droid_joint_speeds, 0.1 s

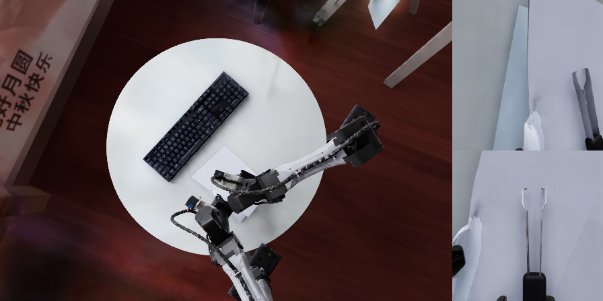R joints 64 119 84 -31 14 48, 245 105 40, 39 25 -89, 25 -95 -15, 25. L joints -20 76 29 -10 16 -32, 262 166 37, 40 -44 -80, 2 -87 49, 8. Camera 272 103 1031, 6 -9 -99, -81 -58 0

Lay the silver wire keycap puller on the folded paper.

[0.02, 0.05, 0.07, -0.01, 0.03, 0.01, 0.80, 0.00, 0.00, 0.00, 0.00, 0.00, 0.00, 1.00]
